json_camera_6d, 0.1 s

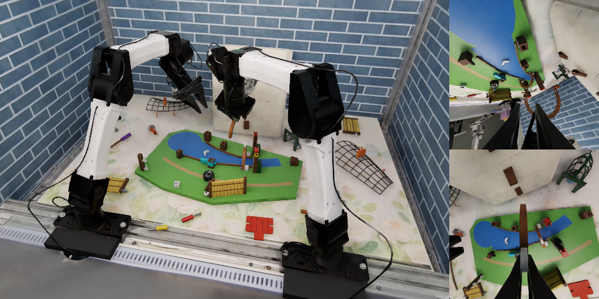R 34 -100 965, 6 45 89, 86 43 -27, 8. L -78 -141 1035, 56 76 35, 70 -65 30, 24. Camera 704, 0 -79 -62
{"right": {"position": [0.034, -0.100, 0.965], "rotation": [0.504, -0.786, 0.359, 0.862, 0.428, -0.273], "gripper": 0.008}, "left": {"position": [-0.078, -0.141, 1.035], "rotation": [-0.449, -0.078, 0.890, 0.700, -0.650, 0.296], "gripper": 0.024}}

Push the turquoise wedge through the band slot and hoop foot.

{"right": {"position": [0.079, -0.070, 0.906], "rotation": [0.413, -0.776, 0.477, 0.907, 0.303, -0.292], "gripper": 0.000}, "left": {"position": [-0.077, -0.117, 1.031], "rotation": [-0.148, -0.352, 0.924, 0.876, -0.481, -0.043], "gripper": 0.025}}
